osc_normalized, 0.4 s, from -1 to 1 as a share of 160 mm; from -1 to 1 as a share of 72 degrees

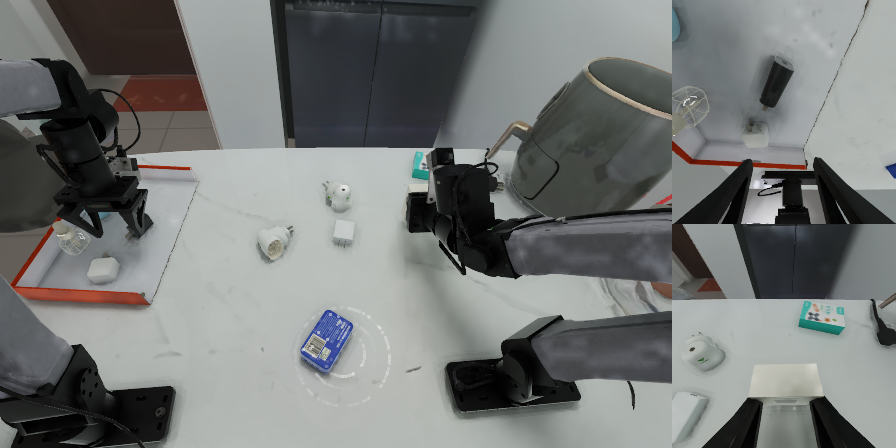R 325 -228 88, 85 -1 -53, -1 -100 0, 47. L 286 336 89, -24 1 -97, 0 -100 -1, 66. Camera -84 -2 563, 60 -8 -79, -9 -100 4

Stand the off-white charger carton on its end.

[-0.013, -0.007, -0.223, -0.002, 0.017, 0.000, 0.02, -0.001, 0.173, -0.045, -0.001, 0.025, 0.048, -0.43]
